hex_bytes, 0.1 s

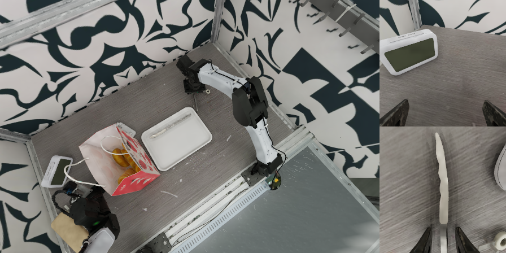R 21 734 450, -3 97 25, 99 -1 15, 32. L -427 682 -7, -66 40 64, 69 -3 72, 92. Camera 750, 0 95 32, 100 0 0

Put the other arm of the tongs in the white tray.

7FA8038037F68007FEB59800800800800800800000
